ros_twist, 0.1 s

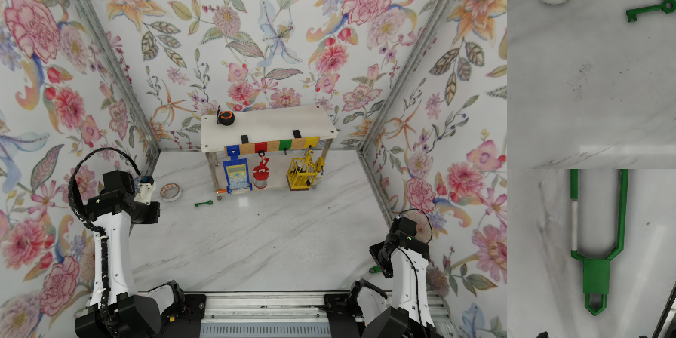R 114 -412 76, 7 -24 -97, -97 -26 0, 49. L 236 372 223, 40 -1 -92, -1 -100 1, 24. Camera -110 31 878, 64 1 -77, 0 -100 -1

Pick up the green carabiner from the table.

right_twist: {linear: {x: 0.002, y: 0.004, z: -0.008}, angular: {x: 0.00, y: 0.03, z: 0.05}}
right_gripper: {position: 0.050}
left_twist: {linear: {x: 0.000, y: 0.000, z: 0.000}, angular: {x: 0.00, y: 0.00, z: 0.00}}
left_gripper: {position: 0.024}
